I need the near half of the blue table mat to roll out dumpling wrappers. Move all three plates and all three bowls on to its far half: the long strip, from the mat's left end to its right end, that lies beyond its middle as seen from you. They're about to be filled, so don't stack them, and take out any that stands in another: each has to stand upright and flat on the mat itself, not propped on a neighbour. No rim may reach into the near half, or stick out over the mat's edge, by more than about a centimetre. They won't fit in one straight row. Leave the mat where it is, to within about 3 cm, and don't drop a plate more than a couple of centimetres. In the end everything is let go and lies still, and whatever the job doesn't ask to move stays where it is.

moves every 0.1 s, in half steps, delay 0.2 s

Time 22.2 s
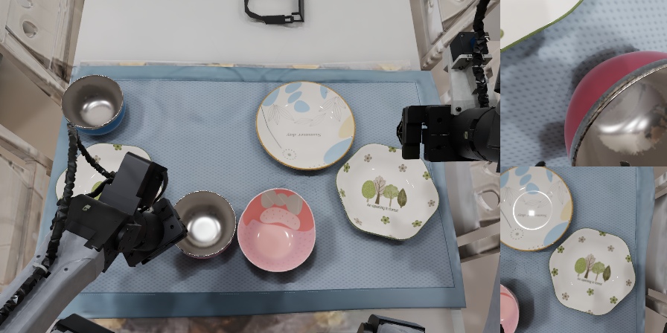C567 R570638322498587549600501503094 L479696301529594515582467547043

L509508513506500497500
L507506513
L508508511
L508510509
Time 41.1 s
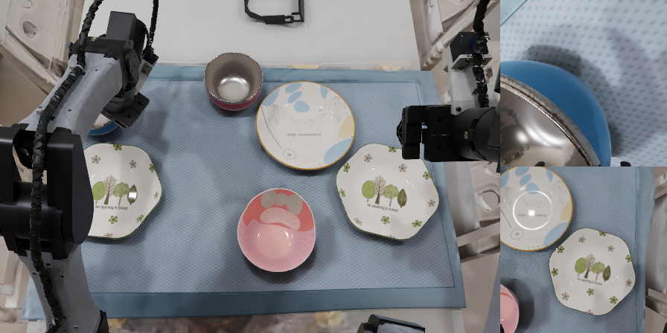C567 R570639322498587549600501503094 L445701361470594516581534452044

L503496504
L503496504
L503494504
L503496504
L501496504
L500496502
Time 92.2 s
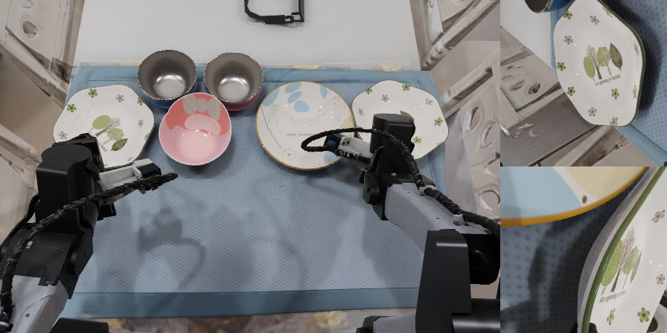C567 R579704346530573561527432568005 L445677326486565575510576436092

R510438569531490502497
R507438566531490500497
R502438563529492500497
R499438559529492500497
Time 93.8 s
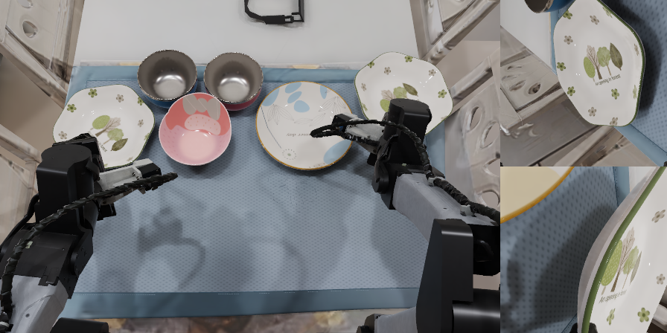C567 R580697355526566571524424561005 L445677326486565575510576436092

R500494500
R500494500
R500496500
hold
hold
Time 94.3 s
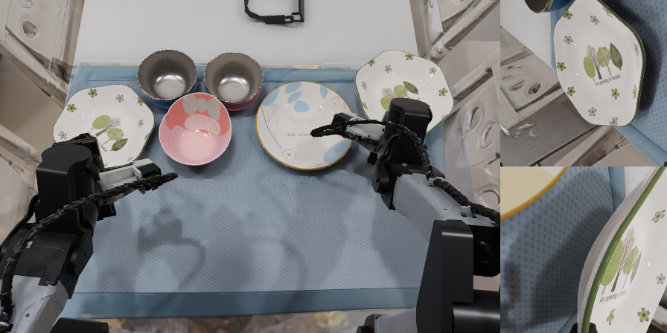C567 R580696355526565572523424560005 L445677326486565575510576436092

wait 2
R503508506504504499497
R504516511508506498497
R504530509508506498497
R502550502502504500497
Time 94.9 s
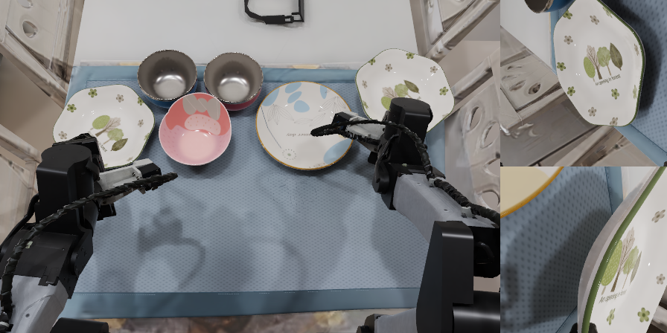C567 R581695356527563573523422558005 L445677326486565575510576436092

R500566490494502501497
R497564482490502502497
R497558482490502502497
R497552484490502502497
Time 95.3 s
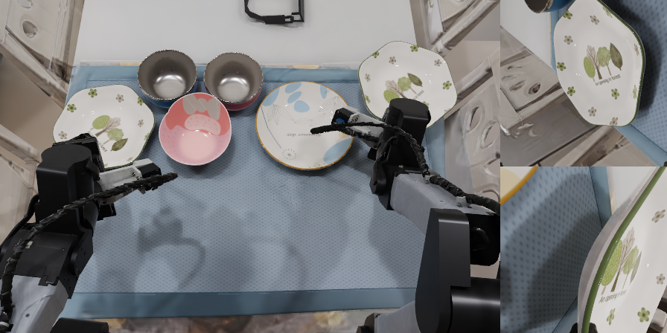C567 R582698358528560575523420555005 L445677326486565575510576436092

R497554482490502502497
R496556480488502502497
R496560478488502502497
R495560476486502503497
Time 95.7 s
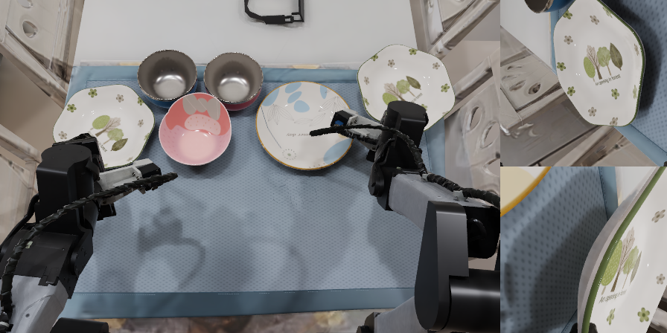C567 R582699358528560575523420555005 L445677326486565575510576436092

R495556476488502502497
R495550476488502502497
R496546478490502502497
R494544481490502502497
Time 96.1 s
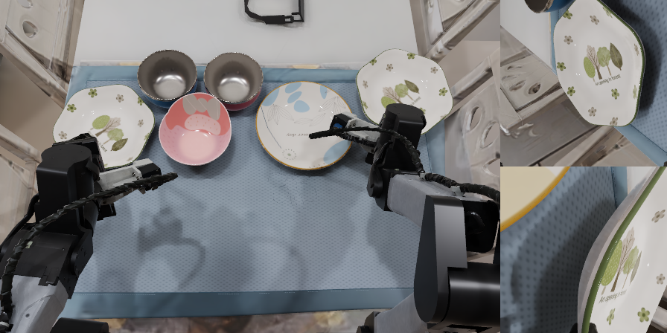C567 R582701358529561574523420556005 L445677326486565575510576436092

R494544481490502502497
R494546479488500502497
R494540481489500504497
R497524486493500504497
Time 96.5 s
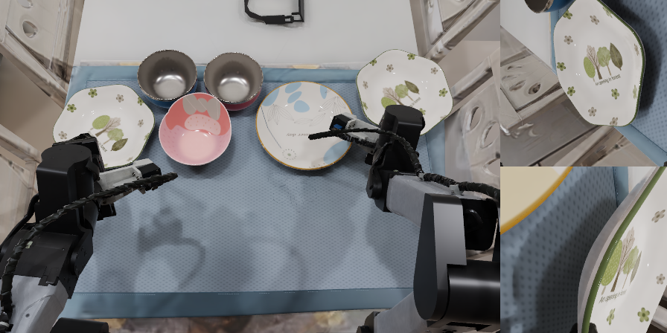C567 R582704357529561573523421557005 L445677326486565575510576436092

R497508494
R498504498
R498502498
R498502498
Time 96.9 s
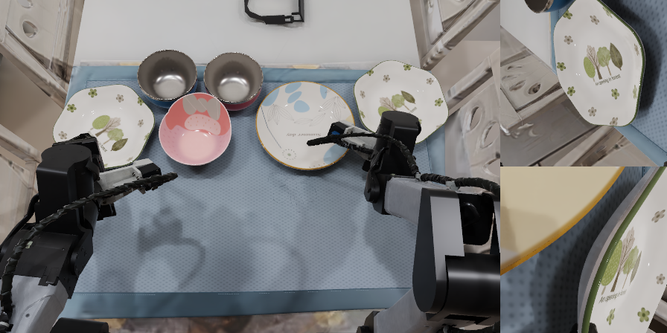C567 R582706356529564572524423559005 L445677326486565575510576436092

R498502498
R498502498
hold
hold
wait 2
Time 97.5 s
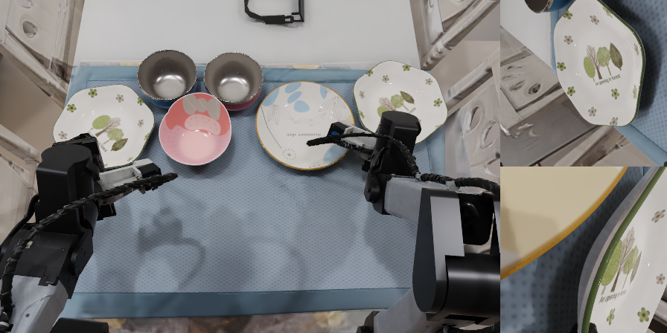C567 R581707355528564571524423559005 L445677326486565575510576436092

hold
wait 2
R500498500502500500523
R500498500502500500523
R502500500500500498516
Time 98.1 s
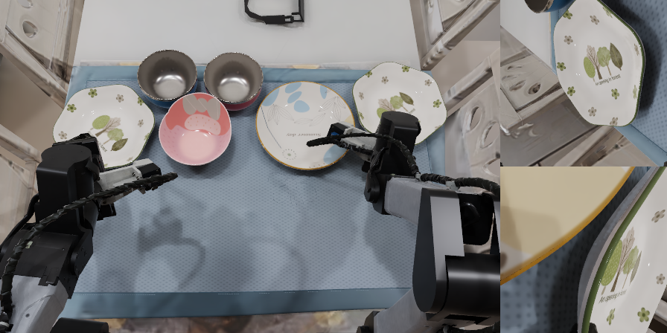C567 R581707355528564572524423559010 L445677326486565575510576436092

R500510490494500499500
R500512490492500500500
R500512490492500500500
R497514464484502499500
R492516436475502499500
R482498418475502499500
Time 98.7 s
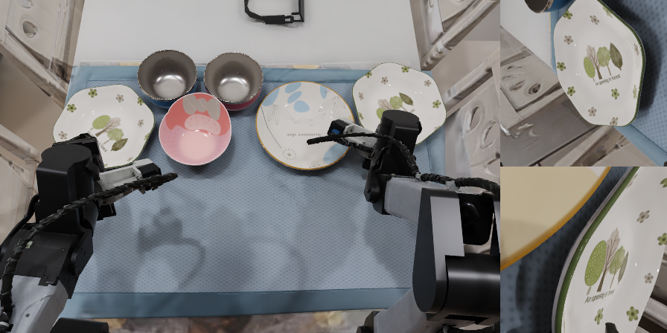C567 R581705356528563573524422558026 L445677326486565575510576436092

R475490405476500501500
R477466415478500502540
R484448428480502504540
R488438447484502503540
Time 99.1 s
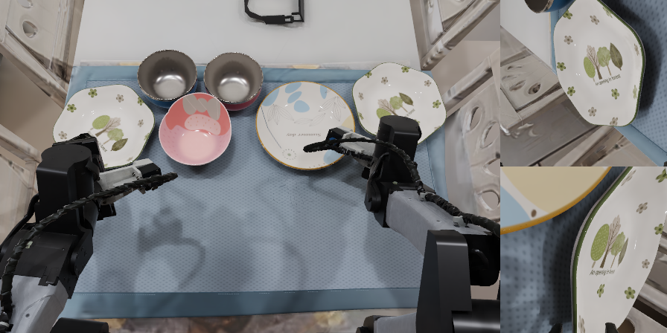C567 R578696346528565571523424561055 L445677326486565575510576436092

R491430467488502502528
R493426487496502503518
R496426499502502502505
R497458496
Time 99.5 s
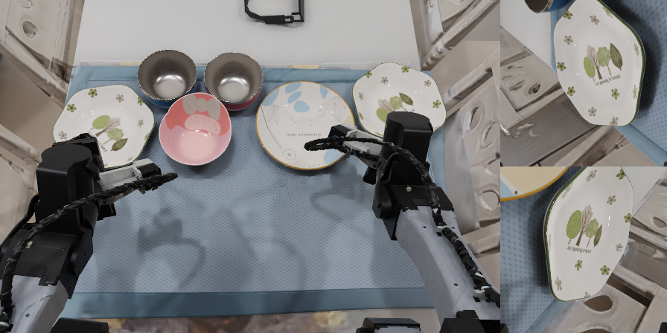C567 R576682343528563572523423559093 L445677326486565575510576436092

R497488494
R498510490492502502500
R498514492492502502500
R499510496494500501500
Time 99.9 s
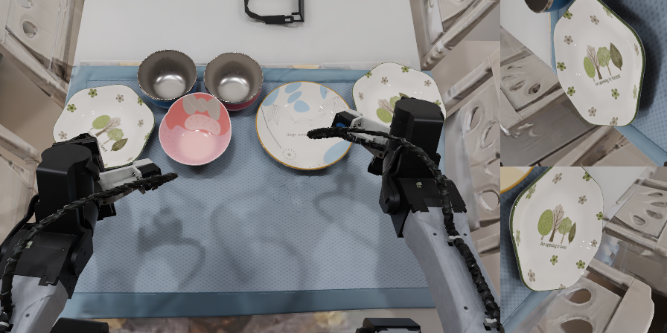C567 R576675344528561574524421557093 L445677326486565575510576436092

R499508496
R498508498
R498504500
hold
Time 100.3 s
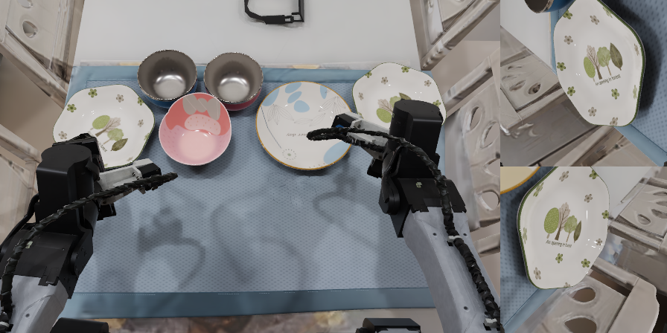C567 R576676343528563572524422558093 L445677326486565575510576436092

hold
hold
R498504502
hold
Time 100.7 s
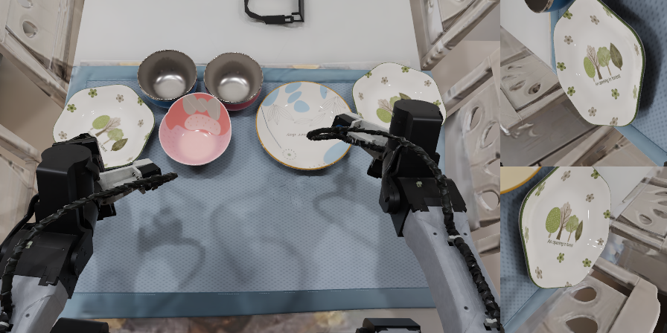C567 R576676343528563572524423558093 L445677326486565575510576436092

hold
hold
hold
hold
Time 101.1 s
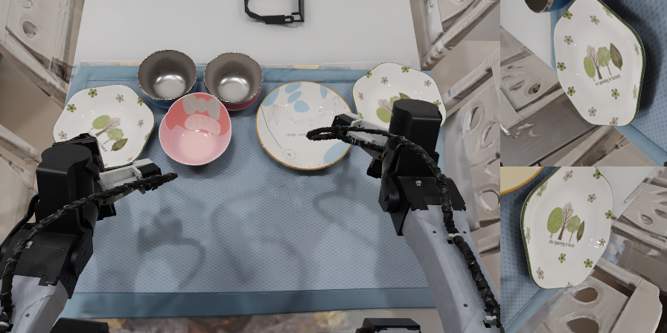C567 R576677343528564572524423559093 L445677326486565575510576436092

hold
hold
hold
hold
